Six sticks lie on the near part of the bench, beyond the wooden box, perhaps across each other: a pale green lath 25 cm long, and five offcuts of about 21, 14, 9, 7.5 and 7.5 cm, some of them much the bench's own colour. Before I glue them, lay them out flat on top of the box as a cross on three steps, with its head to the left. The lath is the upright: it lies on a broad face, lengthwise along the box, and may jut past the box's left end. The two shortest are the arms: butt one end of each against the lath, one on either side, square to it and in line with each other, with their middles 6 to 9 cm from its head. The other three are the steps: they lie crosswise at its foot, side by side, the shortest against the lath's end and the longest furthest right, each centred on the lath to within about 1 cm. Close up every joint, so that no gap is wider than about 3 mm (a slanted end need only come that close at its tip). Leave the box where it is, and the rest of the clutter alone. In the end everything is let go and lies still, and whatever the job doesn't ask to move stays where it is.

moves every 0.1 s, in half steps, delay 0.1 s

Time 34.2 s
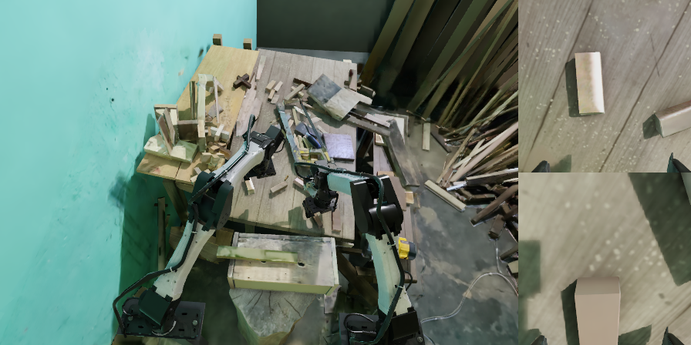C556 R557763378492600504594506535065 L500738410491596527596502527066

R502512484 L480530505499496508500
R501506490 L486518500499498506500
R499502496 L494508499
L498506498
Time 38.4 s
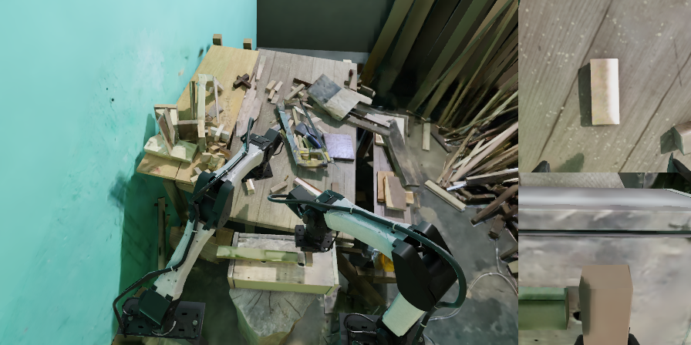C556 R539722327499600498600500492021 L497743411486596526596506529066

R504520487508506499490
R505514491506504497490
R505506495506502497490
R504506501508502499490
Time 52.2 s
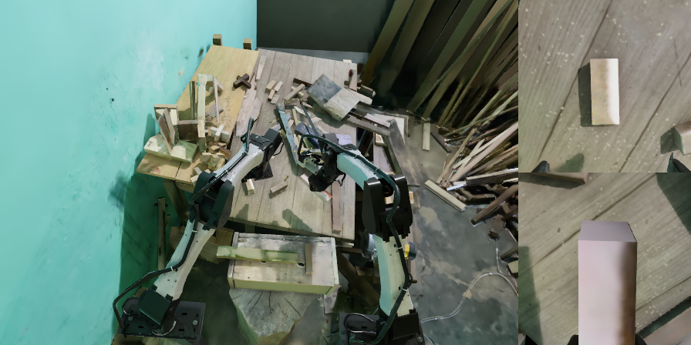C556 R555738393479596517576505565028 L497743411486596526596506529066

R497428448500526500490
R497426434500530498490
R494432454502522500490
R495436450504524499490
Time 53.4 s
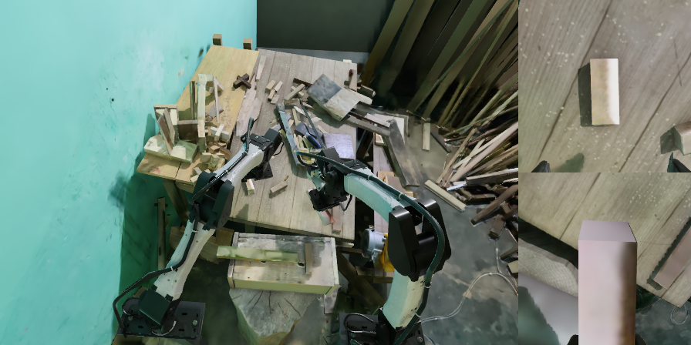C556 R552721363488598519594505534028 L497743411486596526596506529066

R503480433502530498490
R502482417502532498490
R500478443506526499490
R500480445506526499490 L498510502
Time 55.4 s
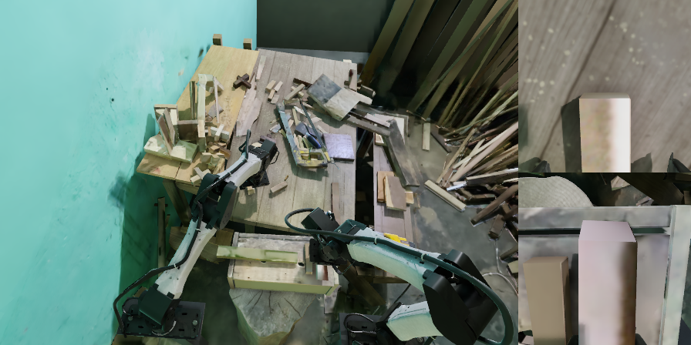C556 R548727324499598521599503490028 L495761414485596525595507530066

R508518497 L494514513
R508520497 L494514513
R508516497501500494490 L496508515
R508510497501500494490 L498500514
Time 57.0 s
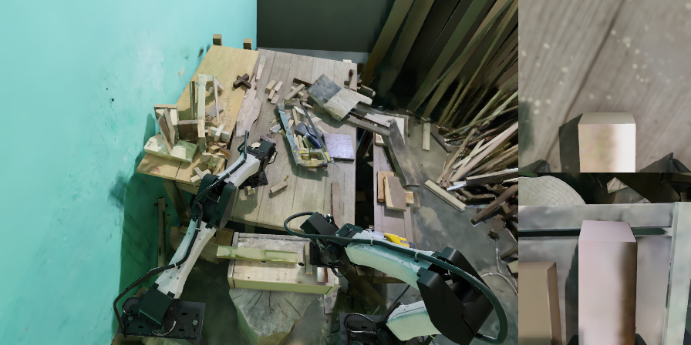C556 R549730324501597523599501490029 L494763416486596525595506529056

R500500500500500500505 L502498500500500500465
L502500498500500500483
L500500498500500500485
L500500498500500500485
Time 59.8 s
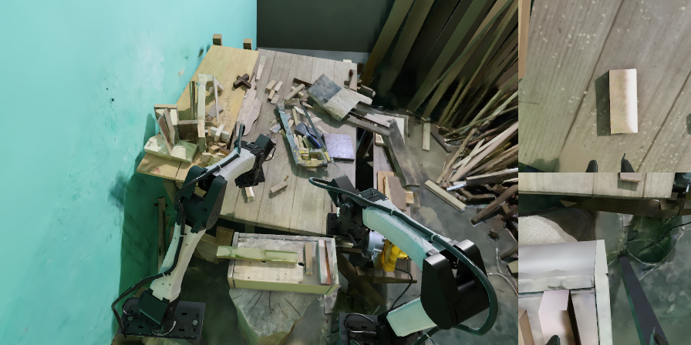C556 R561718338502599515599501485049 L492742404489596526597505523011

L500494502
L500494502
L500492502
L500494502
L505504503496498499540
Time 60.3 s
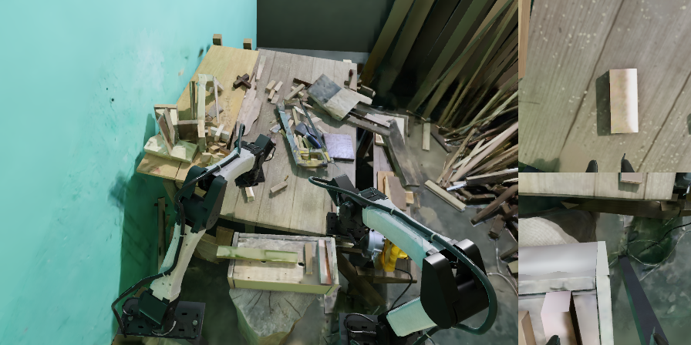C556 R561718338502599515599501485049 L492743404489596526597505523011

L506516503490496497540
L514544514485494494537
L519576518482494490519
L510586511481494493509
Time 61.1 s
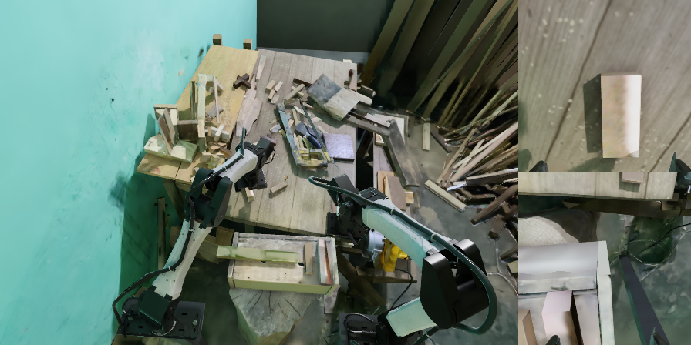C556 R561718338501599515599501485049 L493754405490598515597506525069

L499546508
L494548501
L492550499494498501500
L492550499494498501500
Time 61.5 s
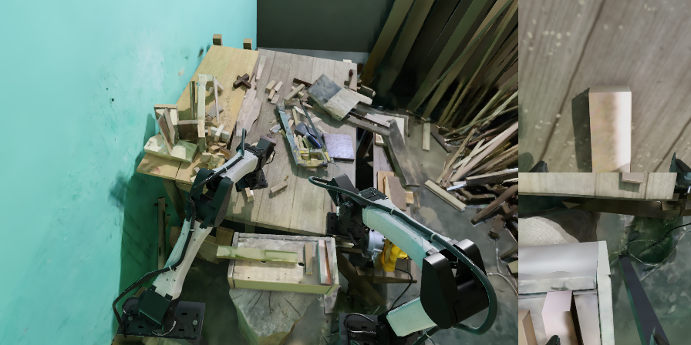C556 R561718338501599515599501485049 L494756406491598517597504525069

L492550501
L495546505
L495540507
L495534505
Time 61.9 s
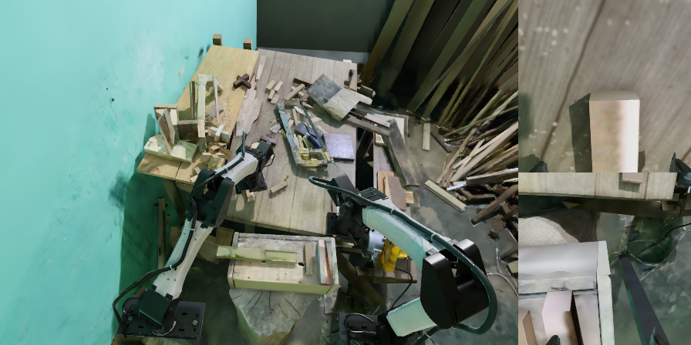C556 R561718338501599515599501485049 L493760406490598515597505525069

L495530505
L497524506
L497524506
L497524505
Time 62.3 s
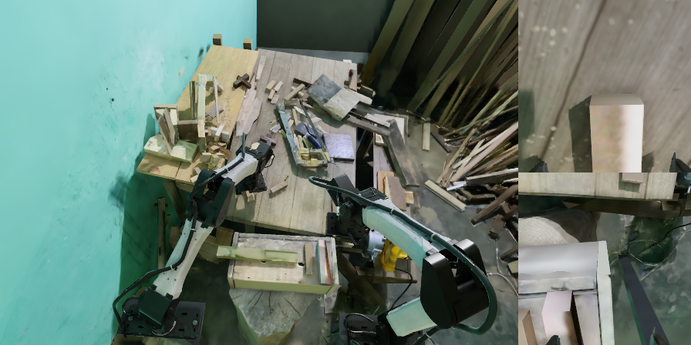C556 R561718338501599515599501485049 L493761406490598515597506525069

L497524505
L497520505
L501512504
L503502506
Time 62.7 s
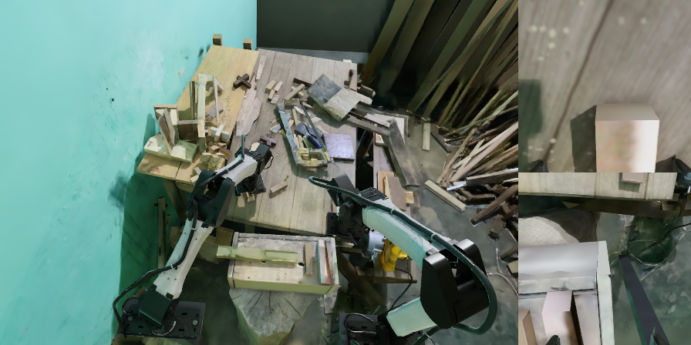C556 R561718338501599515599501485049 L492764406490599514596506526069

L503500504
hold
hold
hold
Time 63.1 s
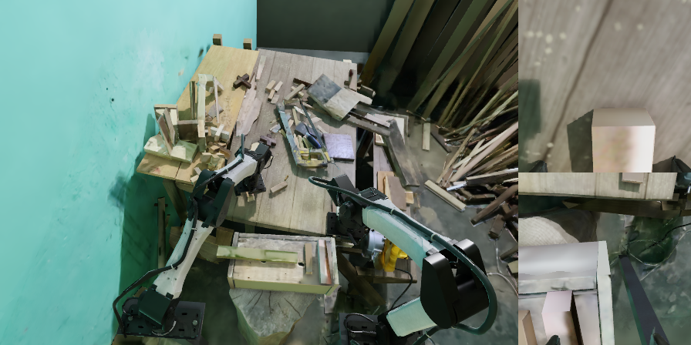C556 R561718338501599515599501485049 L493764406491599514596505526069

hold
L500500500500500500460
L500500500500500500460
L500500500500500500463
L500500500500500500481
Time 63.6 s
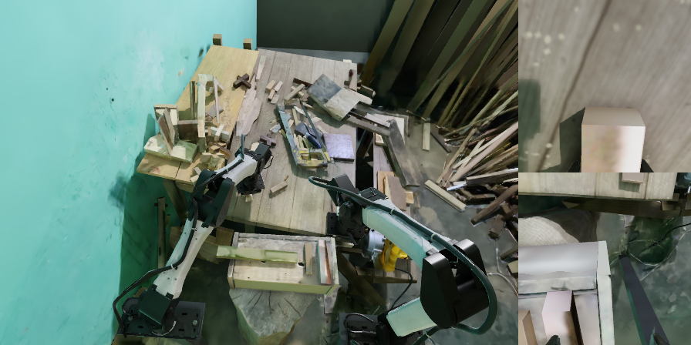C556 R561718338501599515599501485049 L493764406491599514596505526028

L500500500500500500484
L500500500500500500484
L500500500500500500484
L500474500
L500450500
L502422498
L504400499
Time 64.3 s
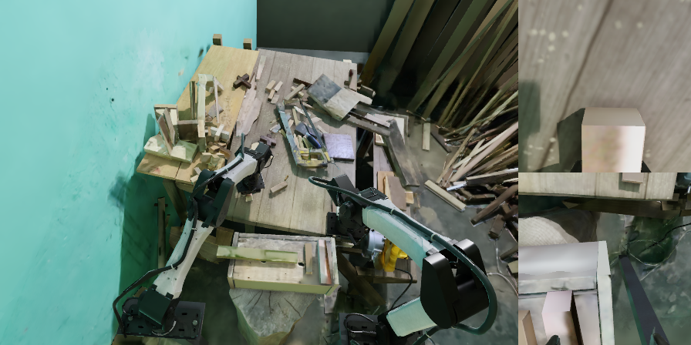C556 R561718338501599515599501485049 L492763406490599513596506526027

L506380503507502495490
L511364494511506492490
L511360480513510490490
L506370455507514493490
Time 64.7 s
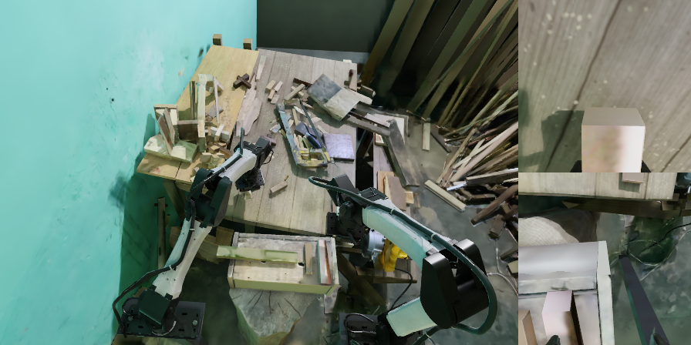C556 R561718338501599515599501485049 L491753404490599511596507526027

L504410455503512495490
R506500511 L505428447502514498490
R513500522498500502500 L507432434500518498490
R516500530 L507420422500520498490
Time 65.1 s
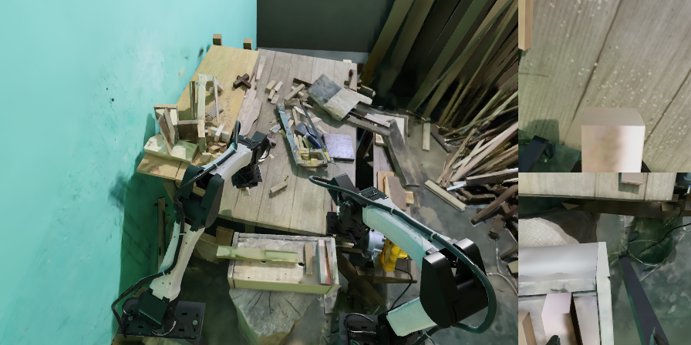C556 R561718340501599515599501484049 L490741398491599512597506523027

R511500521 L511422446503518495490
R512504529496496503500 L508422444505518493490
R518510542495496505500 L502432429503518495490
R526516553493496505500 L502432413499520496490
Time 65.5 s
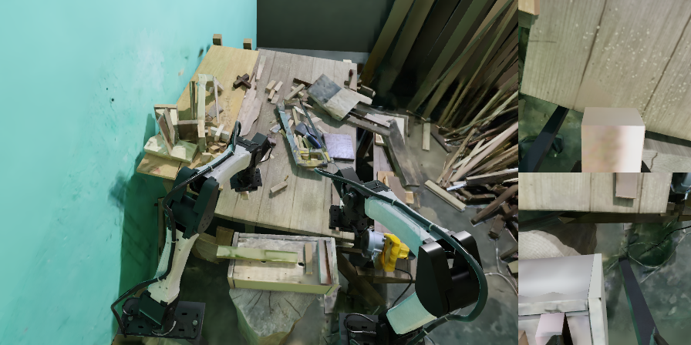C556 R564718345500599515599502483049 L490733389493599512599505516027

R519514534493496505500 L507440434503516495490
R514524530495494505509 L507446432503518495490
R515536534493494505509 L498458417501518496490
R520548544493496507505 L499460403499520496490
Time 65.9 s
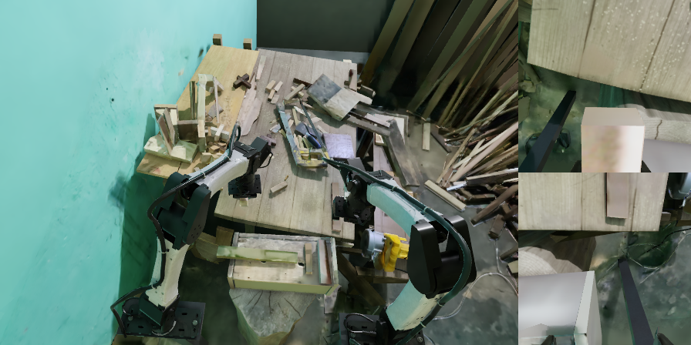C556 R569721353499599512599503483056 L491727379495599512600503509027

R514538530493496505500 L502462427501516496490
R512540525495496505509 L502470427503516495490
R508544529495494507508 L498482415501516496490
R513556533493496507500 L494486400500518498490
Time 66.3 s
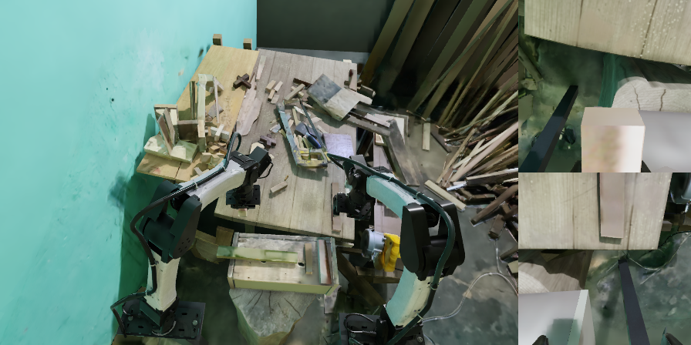C556 R572729359497600509598504483065 L491724368498599512600502502027

R511546521493496505500 L497484424501516496490
R506540517495496505507 L498502444503512495490
R503532518497496506507 L496520458502508498490
R503534518497498506500 L494530454500508500490
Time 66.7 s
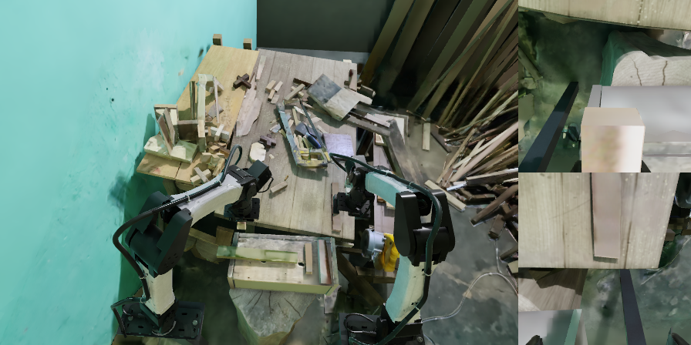C556 R575736364495600505599505484071 L491725358500599513600500496027

R504532512497498505500 L494524460500508500490
R503526508 L495516464500506500490
R499516506 L496502472
R499514504496498503500 L497502478
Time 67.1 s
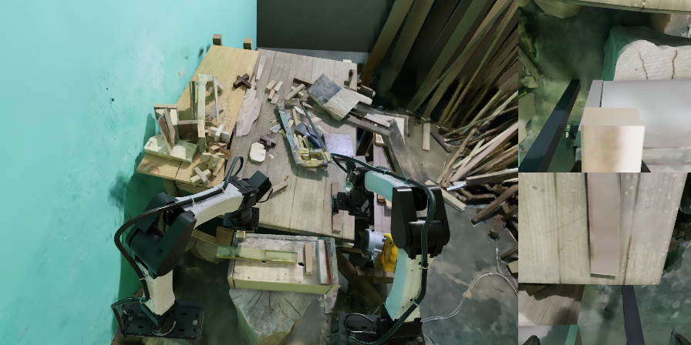C556 R576741366494600504598507484073 L491731354499599512600501494027

R499514504 L497502482
R501516504 L496506482
R502518500 L495508480
R500516502497500505500 L495512480
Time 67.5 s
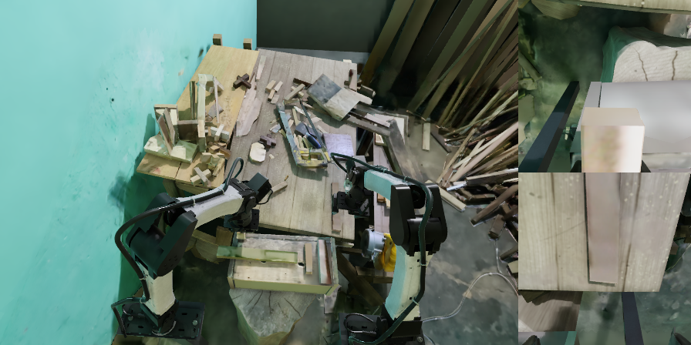C556 R577743368494600504599507484073 L491732354500599513600500493027

R498514502 L495510480
R498510500 L493506479
R496506499 L493504479
R496504499 L495504478
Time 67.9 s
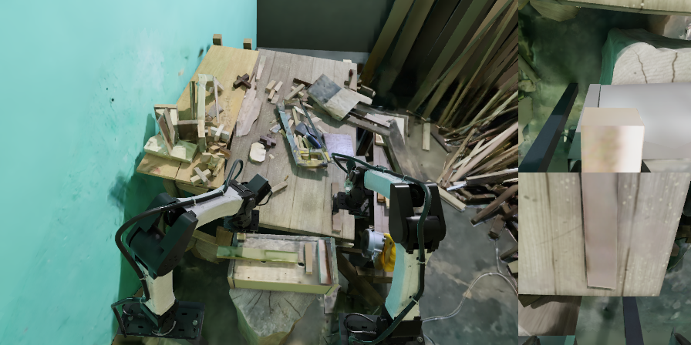C556 R577744368493600503598507484073 L491733354501599513600500493027

R495504497 L495502478
R495506497 L495502478
R497506496 L496498484
R497504496 L499492494
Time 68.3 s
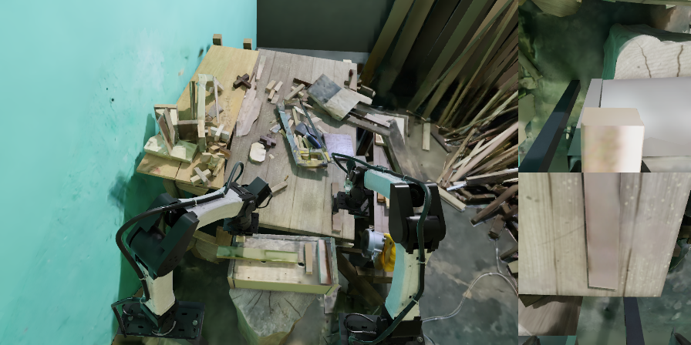C556 R577744368492600503598508484073 L491735352500599512600501492027

L500490498
L502492500
L500496498
hold
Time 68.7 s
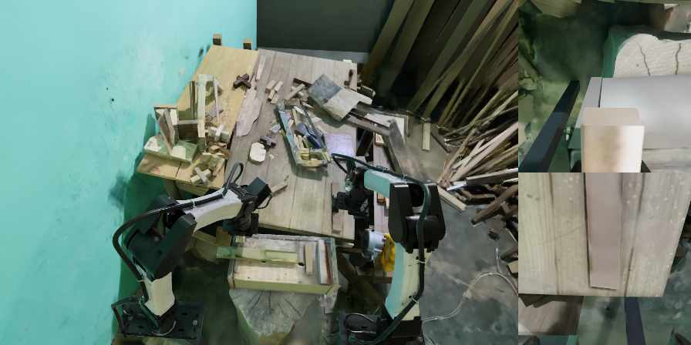C556 R577745368492600503598509484073 L491734352501599513600500492027

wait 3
R497518496
R497536496
R494562489 L499496492
R492578475492500499500 L498494484
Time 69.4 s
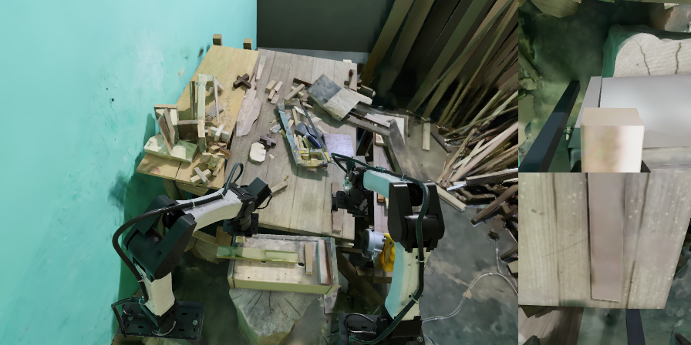C556 R576747371492599506598509485073 L491734352501599513600500492027

R492574469490500497500 L497492482
R492560473492500497500 L498496484498498498490
R495548478494500499500 L498500488
R493542481 L498504488
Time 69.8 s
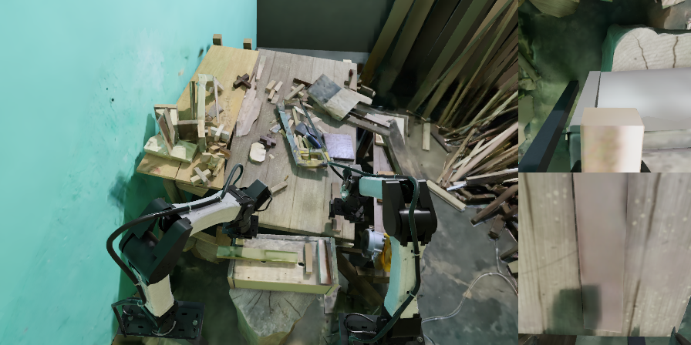C556 R576757370492600505598509484073 L491732350501599513600500491027

R493538477494500499500 L498504488
R493532477494500499500 L499502490
R493524477494500499500 L499500494
R493522479494500499500 L501502496
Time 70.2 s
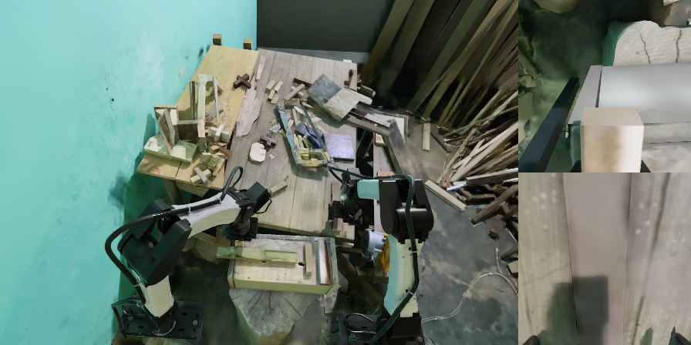C556 R576762370492600505598509484073 L490733348501599513600500492027

R493524481494500499500 L501506496
R491528479494500499500 L499508494
R491528481494500499500 L499510494
R491520481494500499500 L499508496
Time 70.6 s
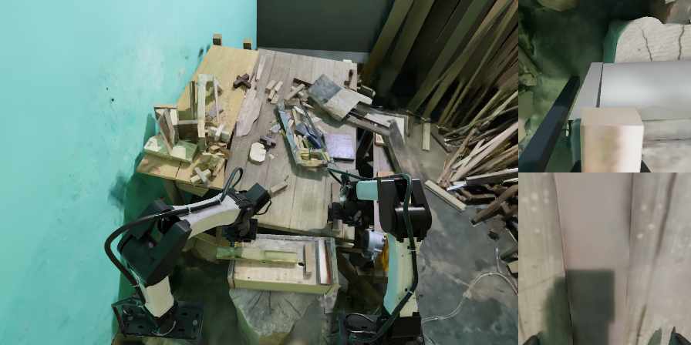C556 R576764370492600505598509484073 L490734347500599512600500492027

R491514481 L502504500
R492510485
R492508485 L502502502
R492508485 L504502501
R494508485
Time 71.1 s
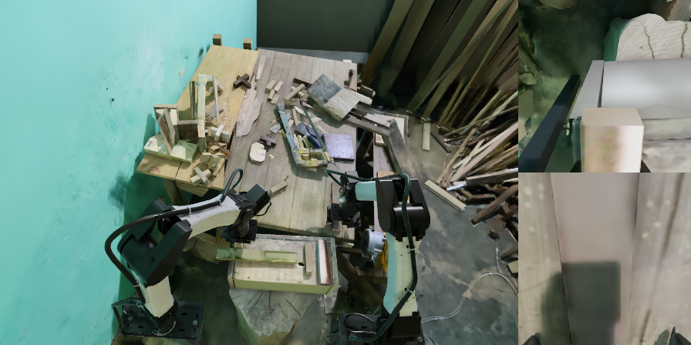C556 R576766369492600504598509485073 L490734346500599512600501492027

R498506488
R501504492
hold
hold
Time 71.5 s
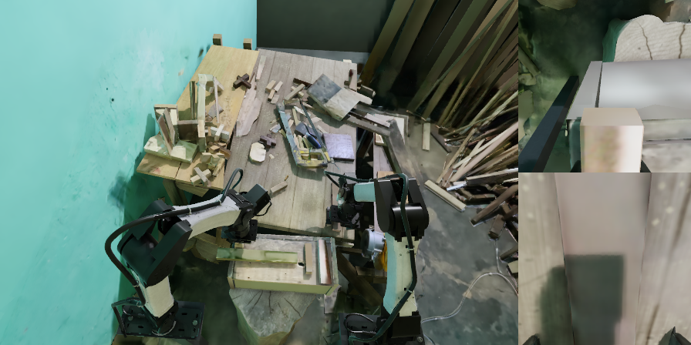C556 R575766367492600502598509484073 L490734347501599512600500492027

hold
hold
hold
R500500500500500500460 L500502500498500500526
R500498502500500500460 L500502500498500500526
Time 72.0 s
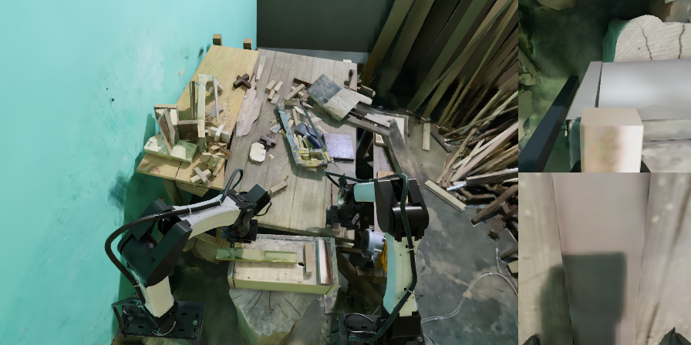C556 R575766367492600502598508484063 L490734347501599512600500492030

R500500502500500500463 L500500500498500500518
R500498502502500500481
R500498502502500500485
R500500500500500500485
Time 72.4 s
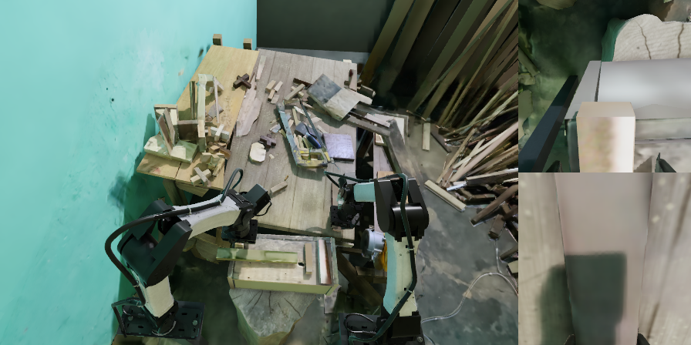C556 R575766367492600502598508484031 L490734346501599511600500492051

R500500500500500500485
R500474502 L500474500
R500450502 L500448498
R498408500 L516420524506508497500
R497370505 L531400550513516494500
R494358513514498500490 L545420574517526492500
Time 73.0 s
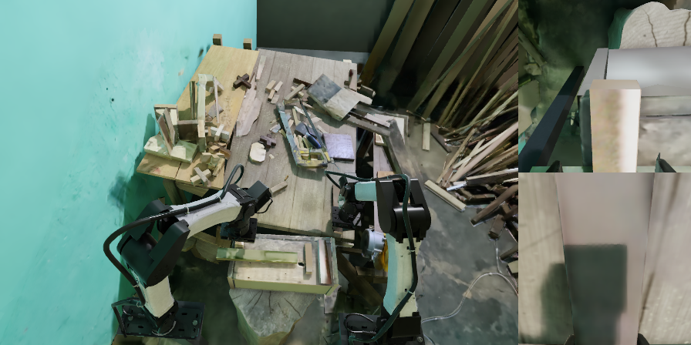C556 R575761363492600497598507484031 L490728346498600508600502491051

R491366511516498500490 L544456581515532494500
R492382499512498498490 L535490580510536501500
R497418494508498499490 L516506554505528505500
R497420490508498497490 L516504558506528503500
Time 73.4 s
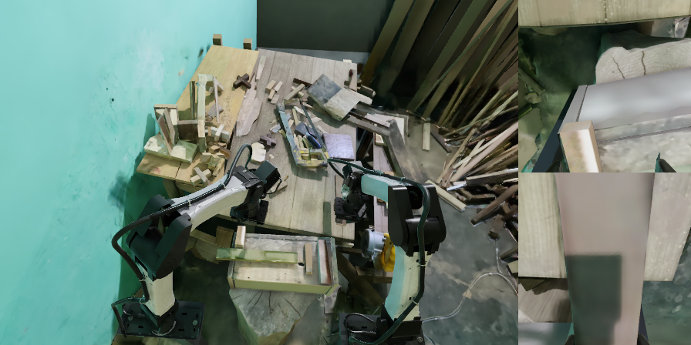C556 R574744363492600500599508485031 L499720357505599515597499477051

R497414480506498497490 L524502567510530503500
R496400472508498497490 L530504581510534503500
R498418488510498499490 L521506560508528503500
R497426476510498497490 L519510560510528503507
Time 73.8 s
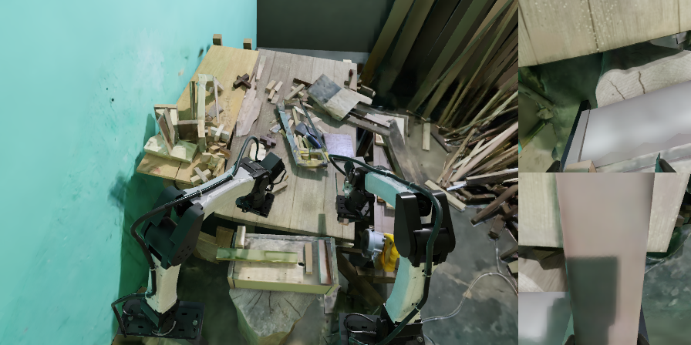C556 R573733359492600500599507487031 L504722366506599516593500464051

R494434456505498495490 L522514568512530502507
R489426439505498495490 L530520581513532504500
R495436462508498497490 L516516558509524505500
R496448456508500497490 L516520556511526505500
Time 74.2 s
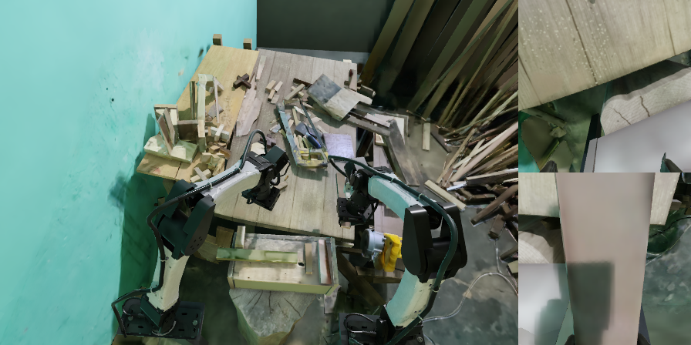C556 R571725351494600500599506489031 L509725374508598518587502452058

R494460440506500497490 L519520562513526504500
R489460421503498495490 L525526575515530504500
R493462449506500497490 L512524555509522505500
R493472449506500497490 L510526553509524507505
